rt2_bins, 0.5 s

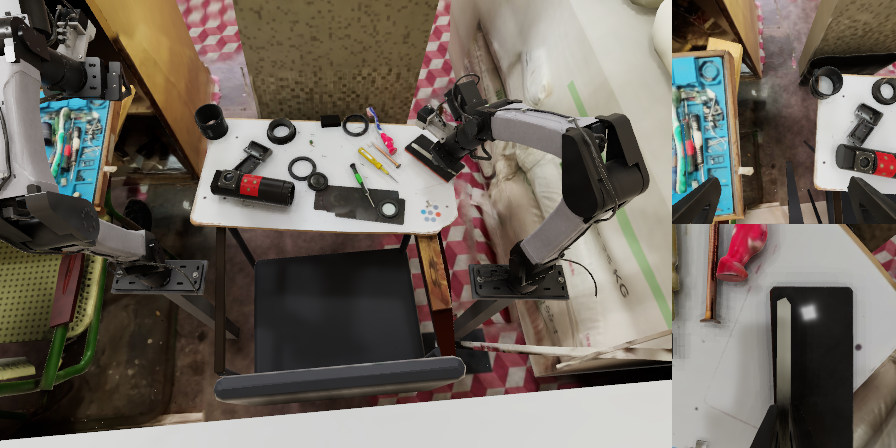R 298 -243 48, 25 26 -93, 70 -72 -1, 9. L 274 451 309, 50 0 -87, 0 -100 1, 92. Camera -289 -25 908, 43 3 -90, 2 -100 -2

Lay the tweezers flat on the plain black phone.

0 127 127 125 129 128 129 255 128 128 128 128 128 128 0
